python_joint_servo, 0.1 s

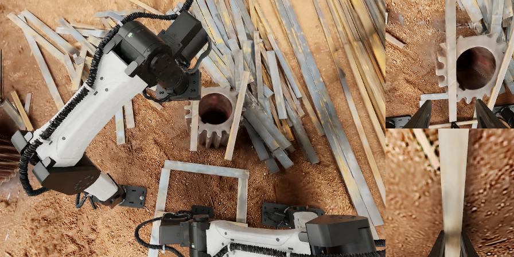R joints 99 101 61 -49 0 9, -46 -1 21, -1 3 -100, 100 -1 -1, 19. L joints -39 104 116 -87 0 -43, 293 66 248, 20 -17 -96, 5 -98 18, 54. Camera 49 -5 727, 29 9 -95, 12 -99 -6
right.servo_j([1.722, 1.757, 1.062, -0.847, -0.001, 0.158])
right.gripper.move(0.019)
left.servo_j([-0.674, 1.814, 2.028, -1.518, 0.000, -0.748])
left.gripper.move(0.054)

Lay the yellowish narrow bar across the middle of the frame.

right.servo_j([1.722, 1.757, 1.062, -0.847, 0.000, 0.159])
right.gripper.move(0.054)
left.servo_j([-0.677, 1.939, 2.128, -1.604, -0.001, -0.751])
